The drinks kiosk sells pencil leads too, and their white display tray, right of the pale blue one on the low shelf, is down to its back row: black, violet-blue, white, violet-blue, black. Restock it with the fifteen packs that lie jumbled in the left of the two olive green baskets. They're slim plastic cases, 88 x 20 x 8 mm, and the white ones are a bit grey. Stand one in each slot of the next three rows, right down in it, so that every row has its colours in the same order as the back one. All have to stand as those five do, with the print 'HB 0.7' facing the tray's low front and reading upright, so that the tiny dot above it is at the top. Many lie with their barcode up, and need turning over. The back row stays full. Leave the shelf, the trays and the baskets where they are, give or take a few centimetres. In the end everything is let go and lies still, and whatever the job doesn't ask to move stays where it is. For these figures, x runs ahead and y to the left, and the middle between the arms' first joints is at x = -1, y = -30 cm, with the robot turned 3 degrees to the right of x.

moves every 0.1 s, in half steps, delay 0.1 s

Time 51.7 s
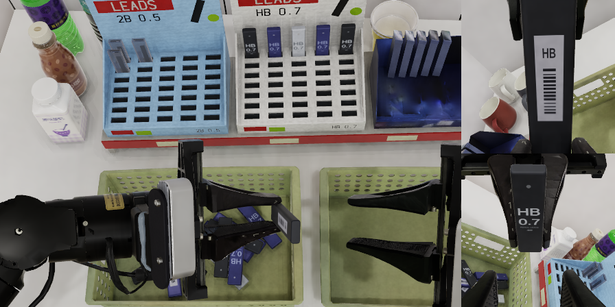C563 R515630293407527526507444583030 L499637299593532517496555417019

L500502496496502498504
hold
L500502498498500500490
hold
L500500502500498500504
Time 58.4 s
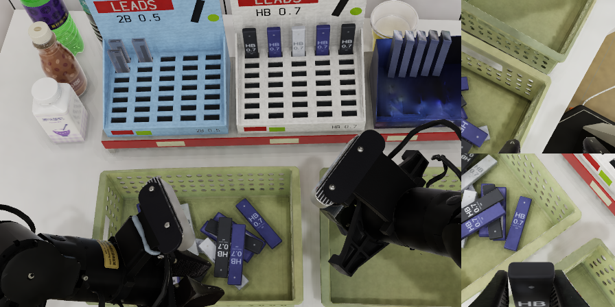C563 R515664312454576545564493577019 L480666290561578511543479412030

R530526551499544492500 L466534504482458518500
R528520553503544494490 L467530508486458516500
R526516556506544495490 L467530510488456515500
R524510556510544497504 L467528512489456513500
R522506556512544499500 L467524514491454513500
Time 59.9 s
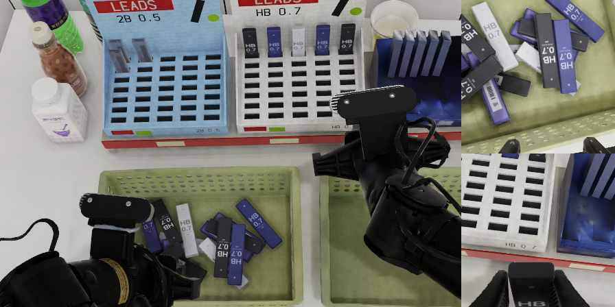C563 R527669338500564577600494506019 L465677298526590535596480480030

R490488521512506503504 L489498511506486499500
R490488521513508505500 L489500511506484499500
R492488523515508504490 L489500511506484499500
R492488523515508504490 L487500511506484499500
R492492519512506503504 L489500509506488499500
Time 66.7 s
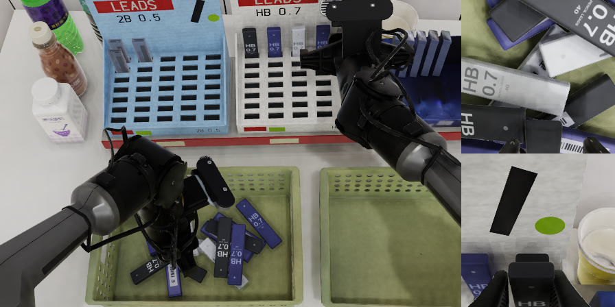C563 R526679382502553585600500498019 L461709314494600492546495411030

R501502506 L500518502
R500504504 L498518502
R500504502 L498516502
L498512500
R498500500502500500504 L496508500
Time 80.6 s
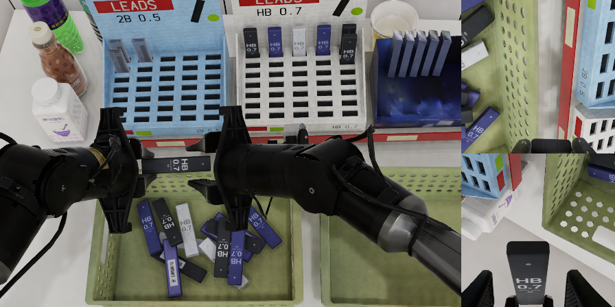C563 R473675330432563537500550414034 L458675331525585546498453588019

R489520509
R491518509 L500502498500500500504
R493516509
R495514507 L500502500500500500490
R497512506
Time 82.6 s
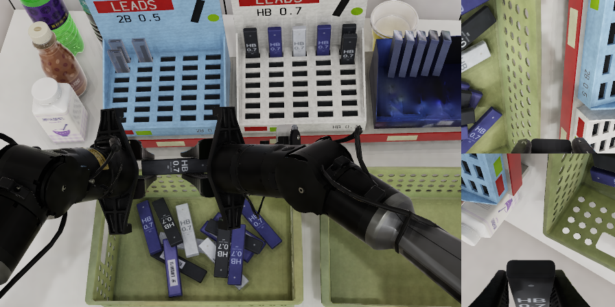C563 R471677332432563537500551414019 L458676331525586545498454589019

hold
L500498500500500500504
hold
L500498500500500500490
L500498500500500500514
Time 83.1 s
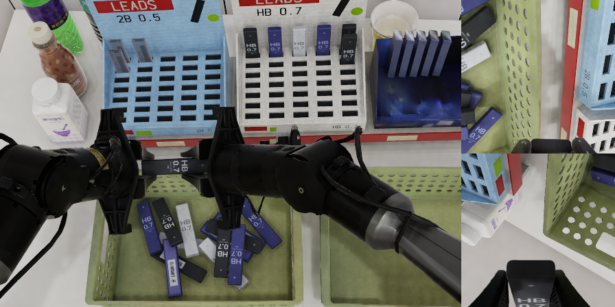C563 R471677332432563537500551414019 L457676331525586545499454589019

L500498500500500500512
L500500500500500500507
hold
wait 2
L497490492
L493476487
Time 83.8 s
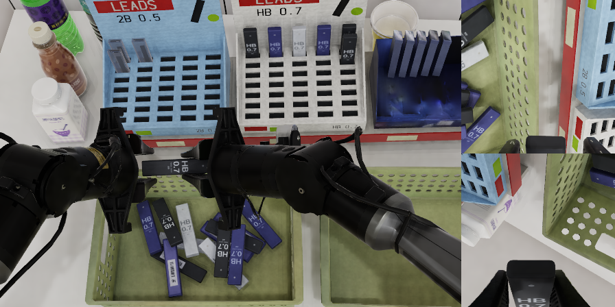C563 R471678332432563537500551414019 L458675331525585545499453588030

R510498501507492489490 L493466475500508504500
R521496504516484480490 L494460466505514508500
R529496507523478469490 L500472462505522514500
R535494508526476465490 L504484463508528517500
R544492513526478463490 L507492467508534519500
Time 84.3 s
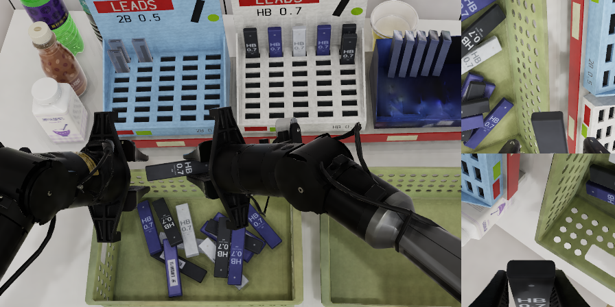C563 R472678332435567537512557418019 L457670326526586544505454589030

R548490517526480463490 L507498469510534521500
R552484519526482461490 L507504469508536521500
R554480520526482461490 L505510467508534523500
R561478524526484461490 L503512470508534523500
R565478527526486459490 L503512470508534521500
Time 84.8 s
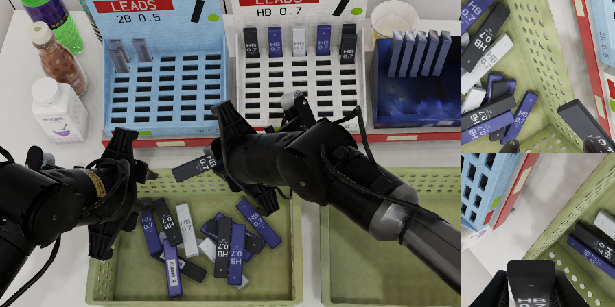C563 R480678335448575540538563432019 L459670320525587543530451582030

R569478529528488459490 L503512472508534521500
R572478531528490459490 L503512472508536521500
R576480532528492459490 L501512474508536521500
R578482534528492457490 L501512474508536521500
R580484534526492457490 L501512474510536521500
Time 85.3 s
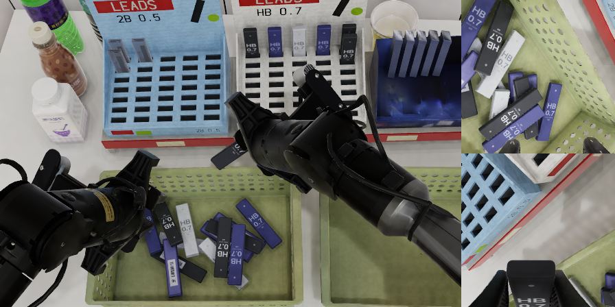C563 R492677341464579550560560447019 L461671315524588541553453570030

R582488534525494455490 L501512476510534521500
R582490532525494455490 L499512476510534521500
R582490532525494455490 L499512476510534521500
R580490530526492457490 L499512476510536521500
R575490528526490457490 L498512478510536521500
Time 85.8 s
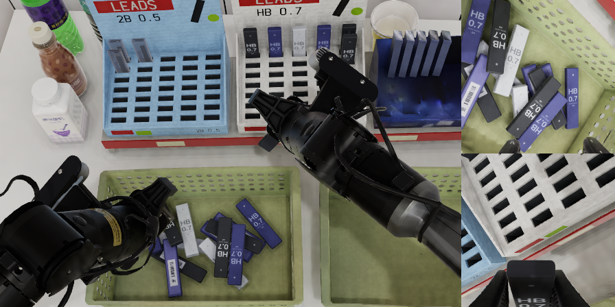C563 R505677347483577561579548461019 L462673310523588541573457553030

R569490527526488457490 L498510478510536521500
R561488528526486459490 L498510478512534521500
R557488524526484461490 L498510480512534521500
R553488523526482461490 L496512480512534521500
R546486519524480461490 L496512482512534521500
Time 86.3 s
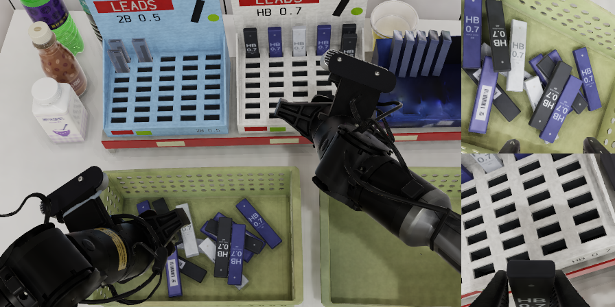C563 R517679351498570571593528475019 L463675306522589541587463532030

R542486516524478461490 L496510482512536521500
R538488518522476461490 L496510482512536519500
R535492522520474462490 L494510483512536519500
R527490527515482472490 L495508486510528517500
R517490528510490485490 L495506490509522513500
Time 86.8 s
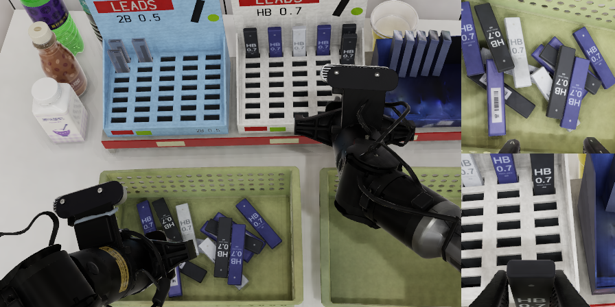C563 R523681355502561579600505494019 L463676303521588542596472509030

R513490527507496493490 L495504492507516509500
R509494525506498495490 L495504494505512508500
R507496525504500496490 L496504496505512508500
R507494523 L496504496505512508500
R507494523 L493506495505512508500
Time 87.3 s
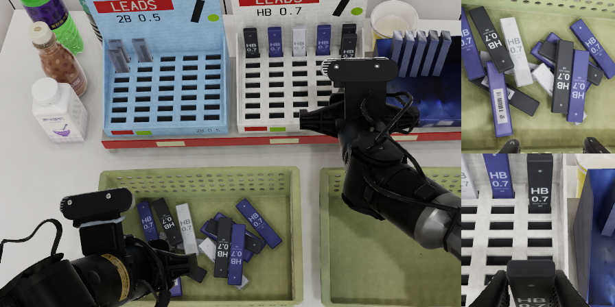C563 R525681359502559581600501497019 L464677301521588542597476500030

R508496519 L494504497505510506500
R507494513 L494504497505506506500
R505494510 L496502498504504504500
R505492508 L496502498
R505492506 L494504501
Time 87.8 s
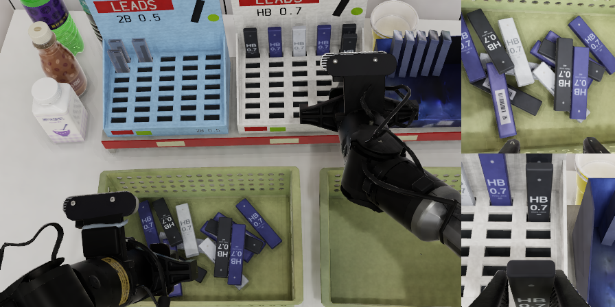C563 R525681361502559581600500498019 L463677301521588543598478496030

R507492505 L494504499
R507494505 L496502500
R504494504
R504496502
hold
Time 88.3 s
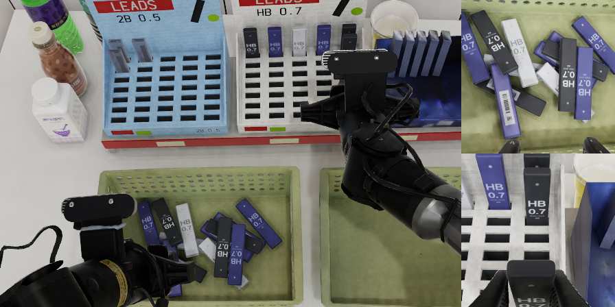C563 R525681361502558581600500497019 L463677301521588543598479495030

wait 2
R503496530 L507516513497494506500
R504494560 L515530529493488511500
R504498560 L515528529493488509500
R502504556 L518536536491484511500
R498506557 L521542546491480511500
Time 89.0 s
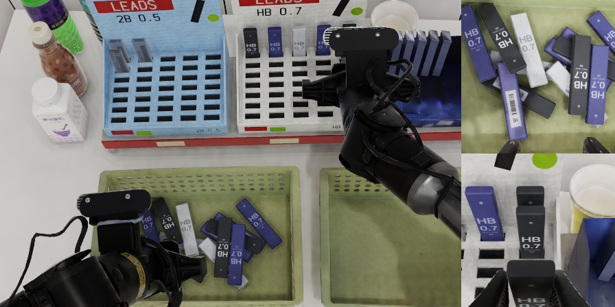C563 R527680370503557582600500496019 L464683303513591540599486500030

R497506549 L522550552491478513500
R498508534 L519550550491478511500
R498506520 L514538539495482509500
R497506510 L512532533497486506500
R497506506 L509528529496488504500
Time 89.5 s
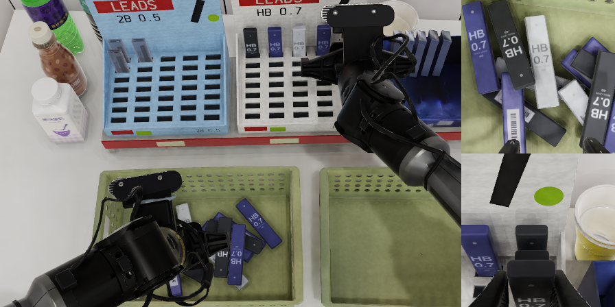C563 R526681378503558582600500497019 L466693310498594535599497513030

R498506502 L509524527496490502500
R498504502 L508520523498490502500
R498504502 L508512517500492500500
R498504500 L506510515500494500500
R496504500 L506510517500494500500
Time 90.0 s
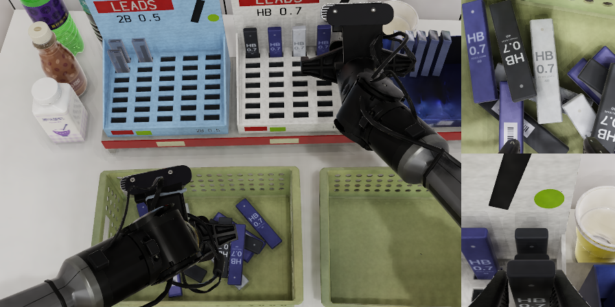C563 R527681379503558582600499497019 L466698313493594532598501518030

R496504500 L506514517500494502500
R496504500 L506514517498494502500
R498504500 L506512517498494500500
L506506515
L505502512
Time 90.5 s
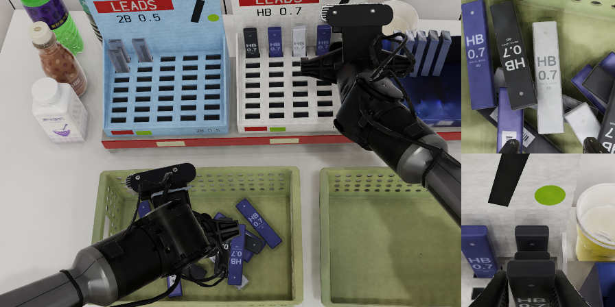C563 R526682379503558581600500497019 L466700315489595530598504521030

L507500509
L507500507
L505500506
L502500502
hold
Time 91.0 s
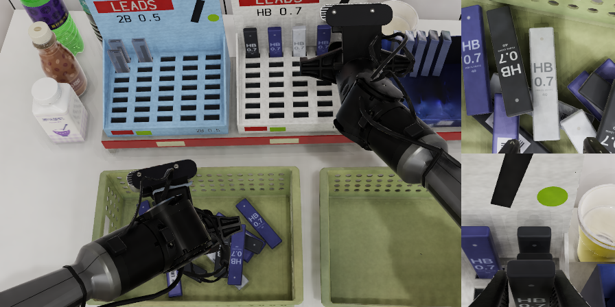C563 R526682379502558581600500497019 L467701316490595531598504521030

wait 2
L500524502500498502500
L496542502
R502502498 L494548503502498504500
R502504500 L490546501
R502504500 L490538501
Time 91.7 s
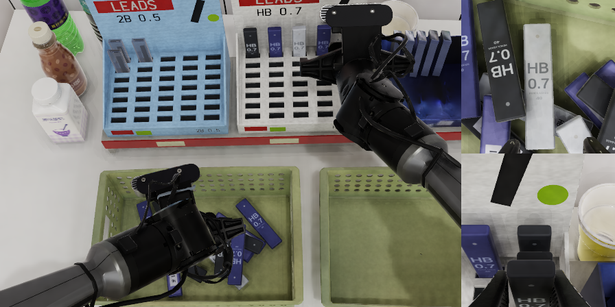C563 R526682379502558581600500497019 L468706317490595531597503524030

L492532499
R500504500 L492528499
R500504500 L492524497
R500506500 L492522497
R500508500 L492520497
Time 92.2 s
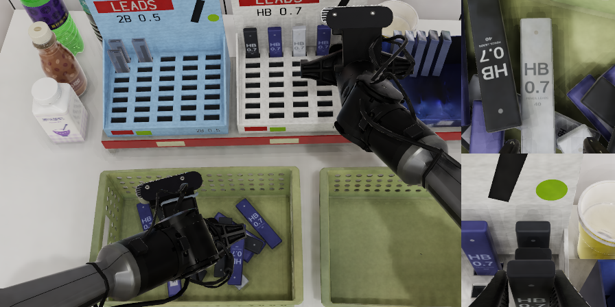C563 R526683379502558581600500497019 L468711317490594531597503524030

R500510500 L492520497
R500510500 L490518497
R500512502 L489516495
R500508502 L489510495
R500506500 L492508497
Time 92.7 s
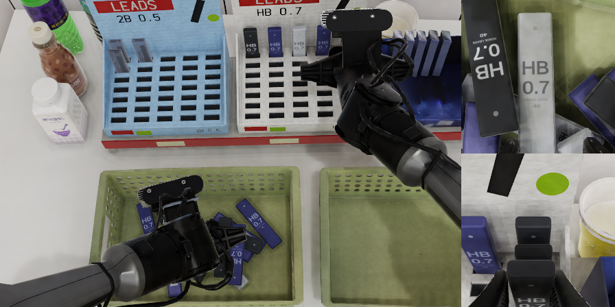C563 R526684379502558581600500497019 L468714317490594532597503524030

L492506497
L492506497
L492504497
L492504497
L494504497
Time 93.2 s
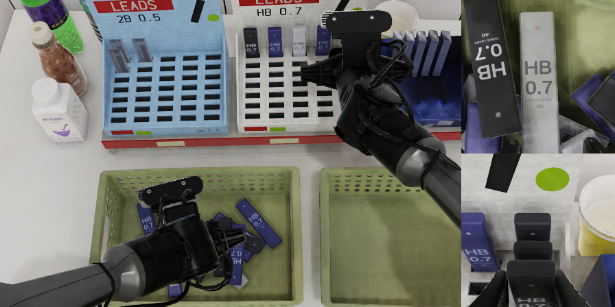C563 R526685379502558581600500497019 L467714317489594532597504524030

L496502496
L498502496
L498502496
L496502498
L496500498
R500508500
R500514500
